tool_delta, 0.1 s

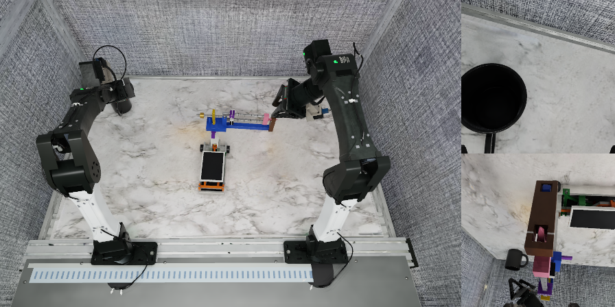R 146 643 507, -54 83 16, -12 12 -99, 35. L -393 766 683, 0 68 73, 97 -19 18, 92. Camera 923, 2 87 48, 100 -2 0

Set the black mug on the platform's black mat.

R500500500500500500499 L481456526516498515501
